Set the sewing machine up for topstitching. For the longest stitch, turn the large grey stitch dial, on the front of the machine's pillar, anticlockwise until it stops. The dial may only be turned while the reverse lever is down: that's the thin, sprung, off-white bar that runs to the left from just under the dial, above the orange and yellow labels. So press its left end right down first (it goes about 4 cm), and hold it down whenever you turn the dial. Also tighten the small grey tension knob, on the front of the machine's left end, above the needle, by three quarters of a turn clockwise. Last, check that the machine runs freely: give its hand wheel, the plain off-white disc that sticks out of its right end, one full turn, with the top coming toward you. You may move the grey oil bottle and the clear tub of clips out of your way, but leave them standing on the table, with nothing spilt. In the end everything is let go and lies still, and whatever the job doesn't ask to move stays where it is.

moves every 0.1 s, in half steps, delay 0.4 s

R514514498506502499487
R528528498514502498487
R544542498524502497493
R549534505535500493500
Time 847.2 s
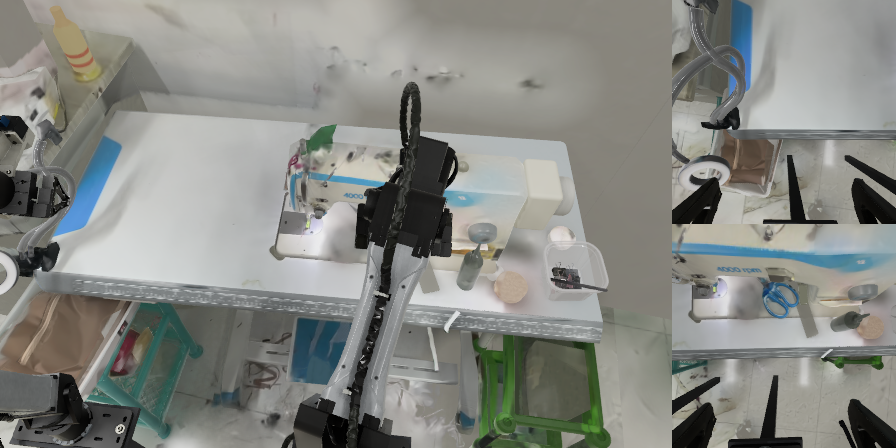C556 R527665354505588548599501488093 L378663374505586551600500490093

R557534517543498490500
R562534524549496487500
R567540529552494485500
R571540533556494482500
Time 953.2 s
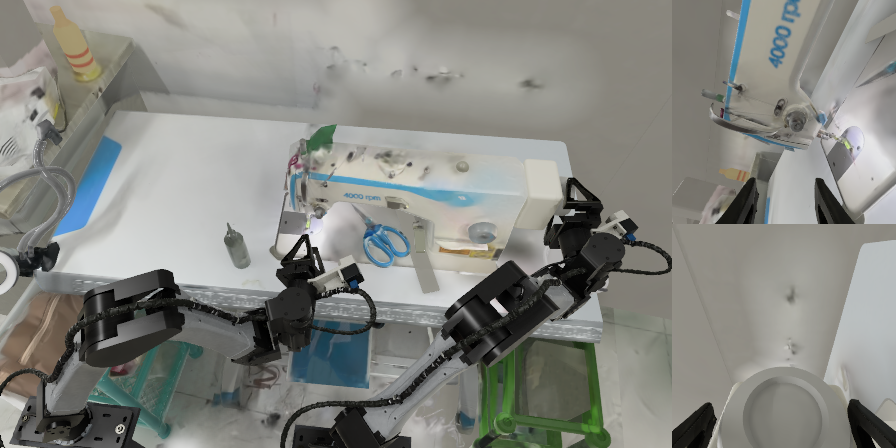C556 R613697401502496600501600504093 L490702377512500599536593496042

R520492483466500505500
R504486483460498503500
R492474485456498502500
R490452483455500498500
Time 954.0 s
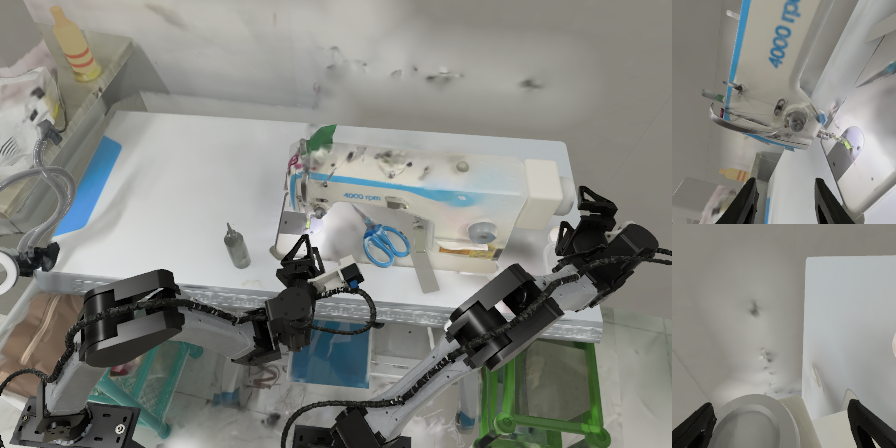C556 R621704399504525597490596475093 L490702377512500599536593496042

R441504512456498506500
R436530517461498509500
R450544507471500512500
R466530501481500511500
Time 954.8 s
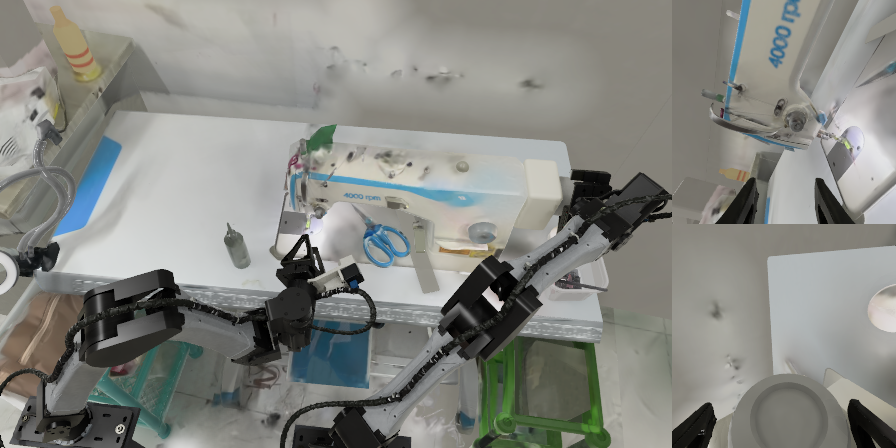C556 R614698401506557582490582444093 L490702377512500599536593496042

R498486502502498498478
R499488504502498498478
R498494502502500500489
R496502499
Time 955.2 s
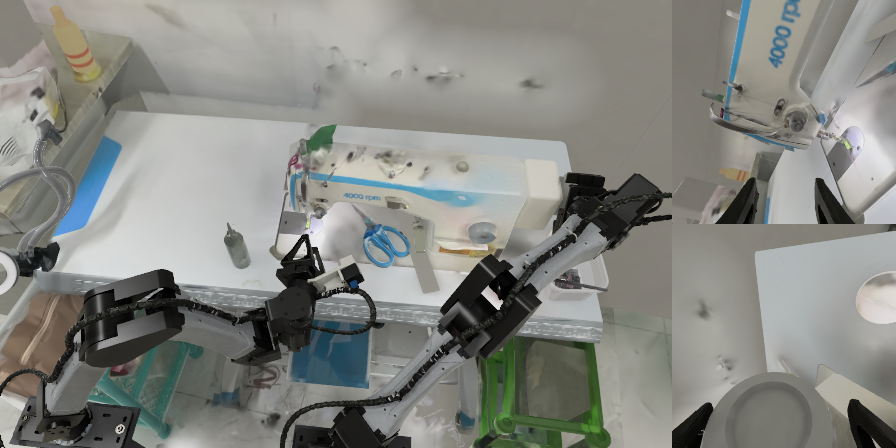C556 R613700400504559580489580442093 L490702377512500599536593496042

R496502499
R496502499
R496502499516498500491
R498502498530498500491
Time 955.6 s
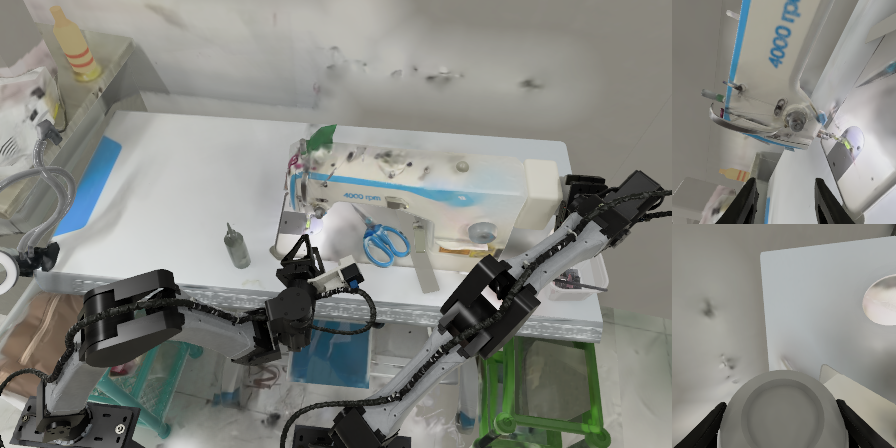C556 R614698401505557582491582443074 L490702377512500599536593496042

R498500500548496498491
R498498502558494496490
R494498503564492497490
R494498503568490497490
R494498503566490495490
R494498503562490496490
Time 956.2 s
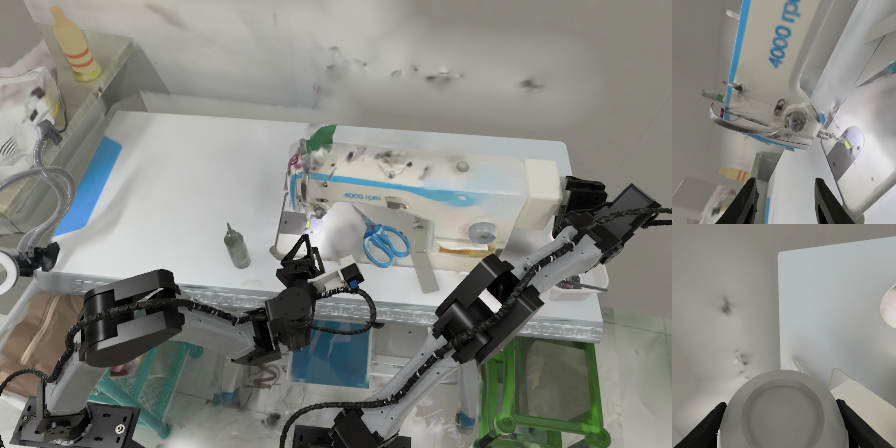C556 R614698401506540591492591460074 L490702377512500599536593496042

R494498503544492496490
R496500501528494498490
R498502498514498500490
R500502498508498501490
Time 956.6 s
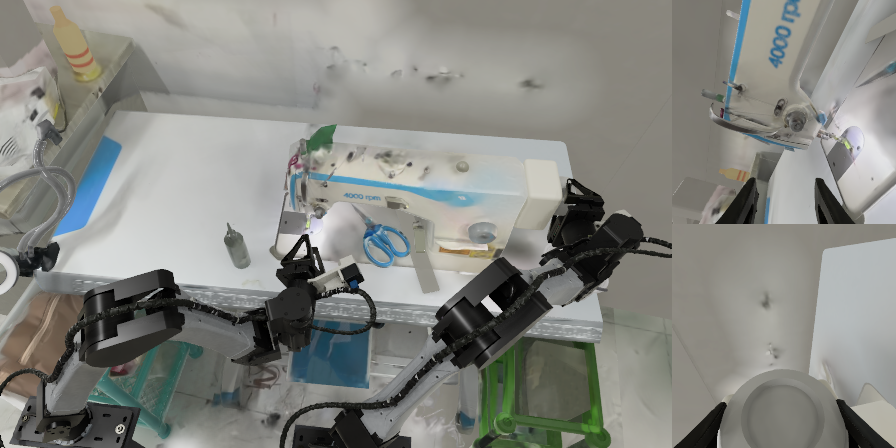C556 R614698401504510599496599491074 L490702377512500599536593496042

hold
hold
hold
hold
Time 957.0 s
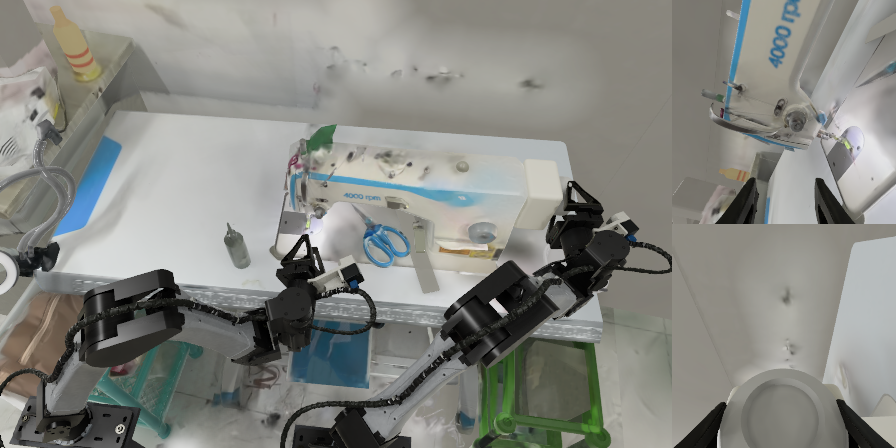C556 R614698401502499600497600501074 L490702377512500599536593496042

hold
hold
hold
hold
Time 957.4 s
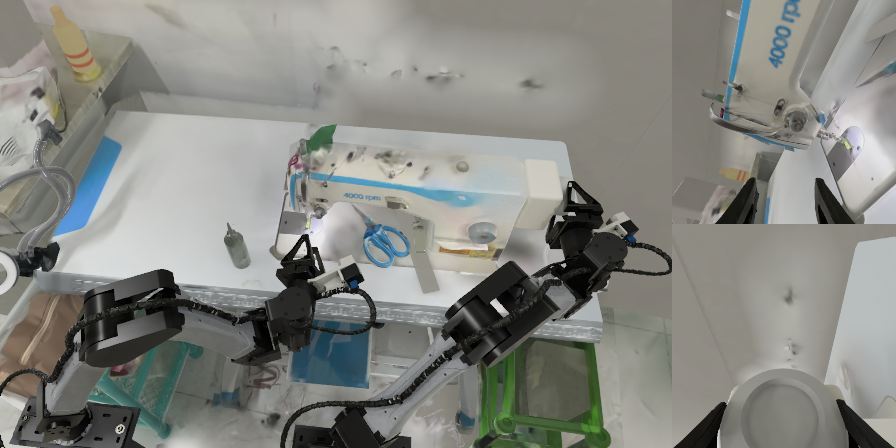C556 R614698401502497600497600503074 L490702377512500599536593496042

hold
R498504500498500502521
R498504500498500502521
R500502500498500500514
hold
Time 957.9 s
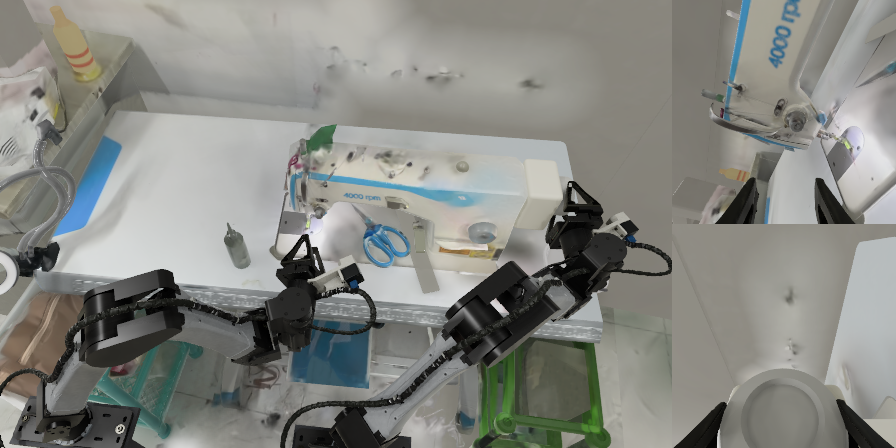C556 R614698401502497600497600503076 L490702377512500599536593496042

hold
hold
R514492498
R527488494
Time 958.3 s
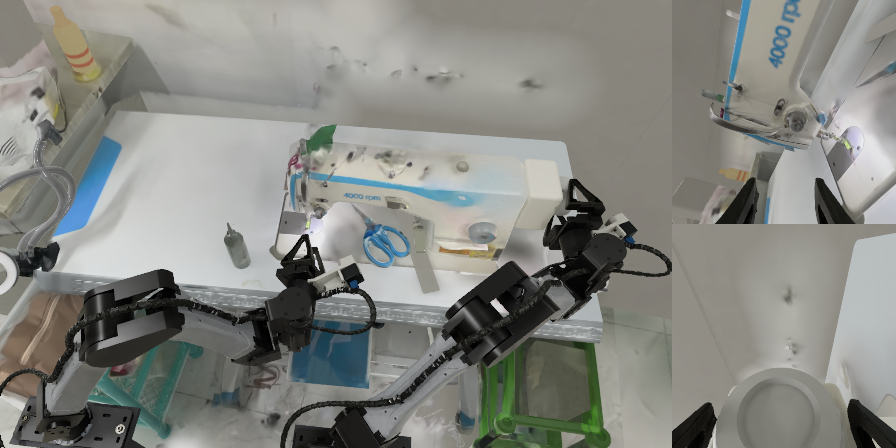C556 R613698401502498600495600502093 L490702377512500599536593496042

R536476485499502496500
R545464472
R536452455489504495500
R525442446483506496500
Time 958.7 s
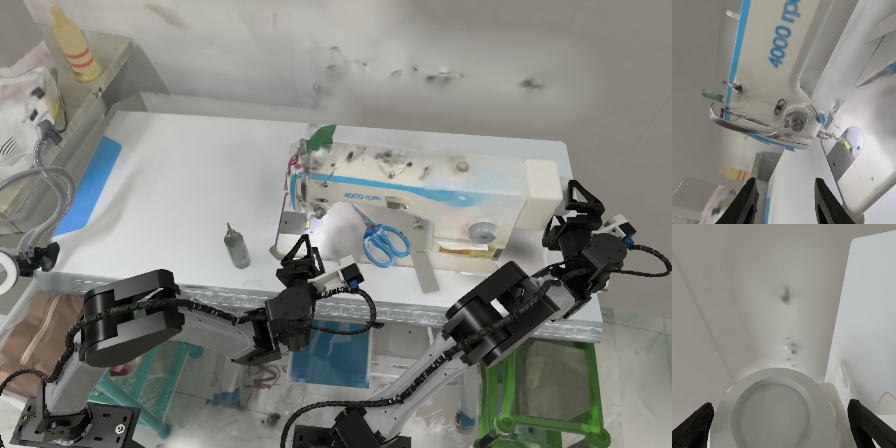C556 R614699401501499600494600501093 L490702377512500599536593496042

R504430441477506495500
R489406437477506491500
R477408436476504489500
R473432437475504493500
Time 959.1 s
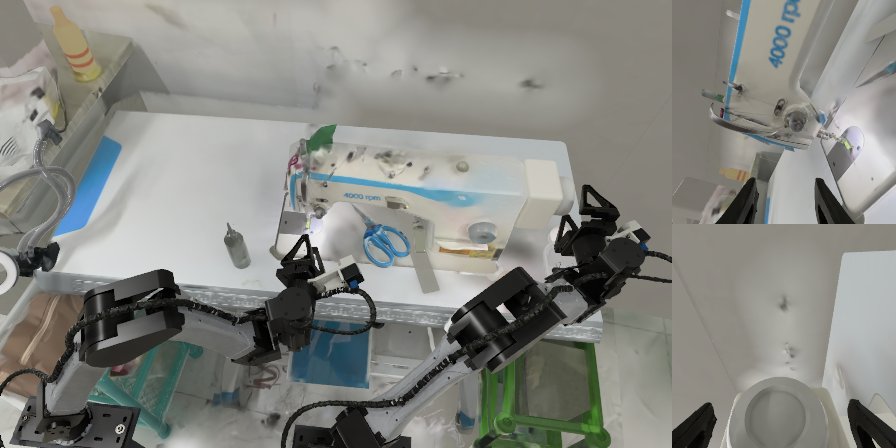C556 R620700395504505600490599496093 L490702377512500599536593496042

R476464441475504497500
R477480447476506499500
R483486462484506498500
R487482478490504497500
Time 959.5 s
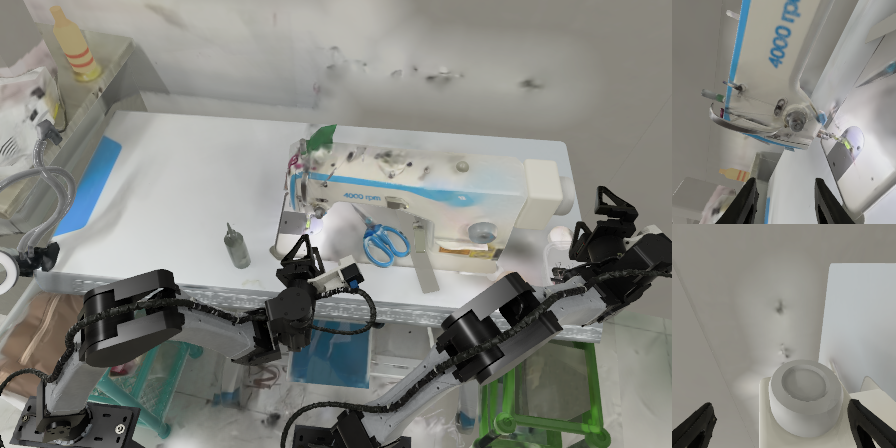C556 R619688386507515599494599485093 L490702377512500599536593496042

R492474487495502495500
R497470490499502492500
R499462492501502490500
R499460492503502490500
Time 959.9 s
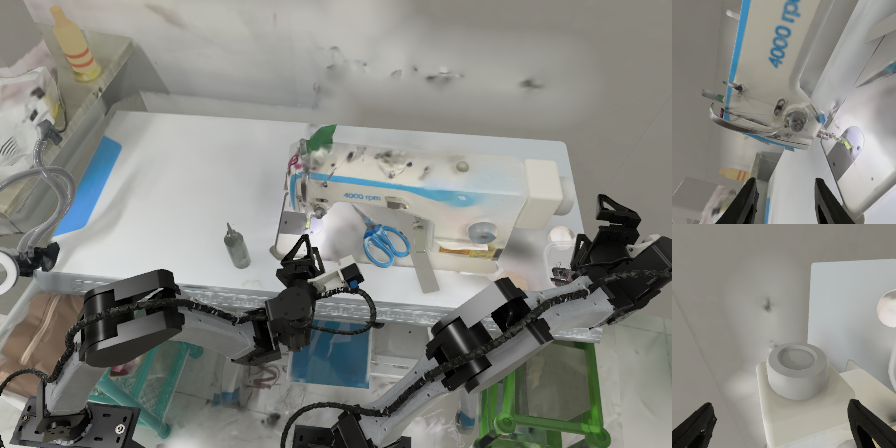C556 R617689381508525597490597476093 L490702377512500599536593496042

R499460494503502490500
R501466496503502492500
R502482498
hold
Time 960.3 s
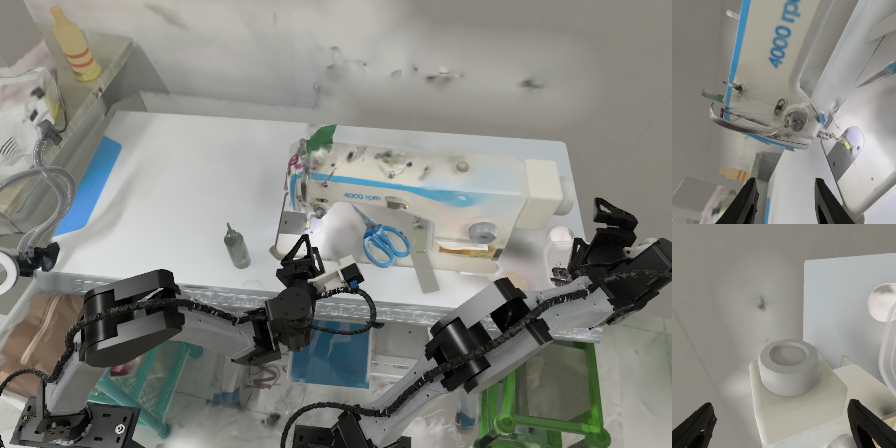C556 R616689380508527596490596474093 L490702377512500599536593496042

R502504502
R502504502
hold
hold
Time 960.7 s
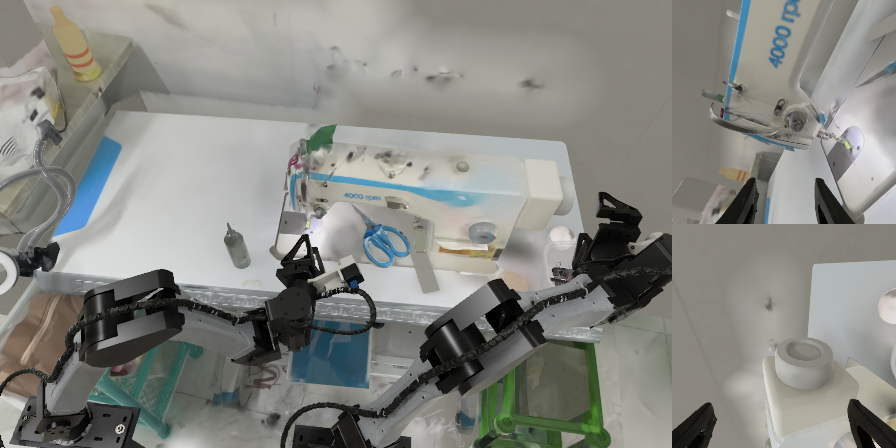C556 R616685379509525596493597475093 L490702377512500599536593496042

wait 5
R500504500
R500504500
R500504500
R500504500
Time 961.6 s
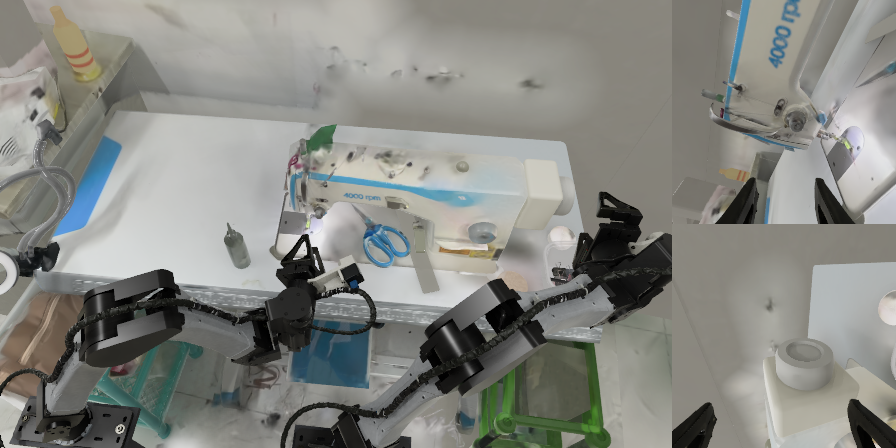C556 R616684379510525596494597476093 L490702377512500599536593496042

R500504500
R500504500
R500504500
R500504500
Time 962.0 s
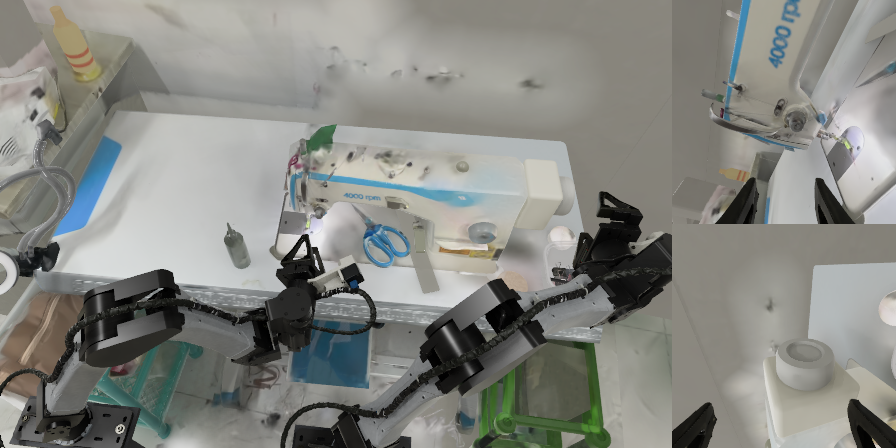C556 R616684379510525596494597476093 L490702377512500599536593496042

R500504500
R500504500
R500504500
R500504500
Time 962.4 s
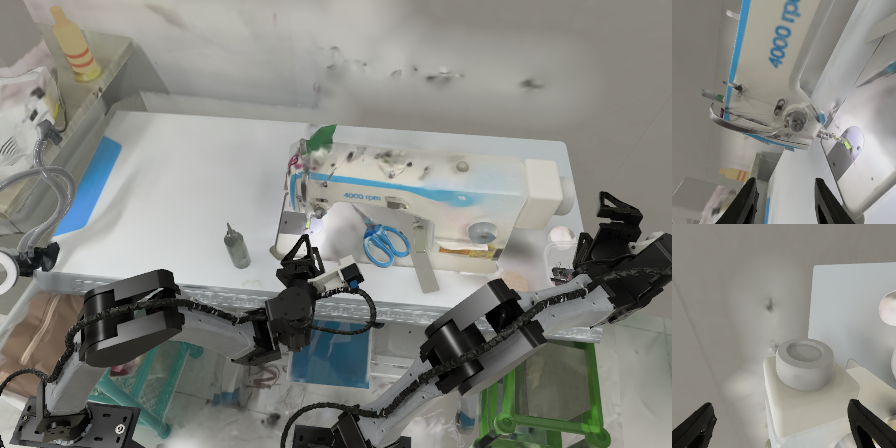C556 R616684379510525596494597476093 L490702377512500599536593496042

done
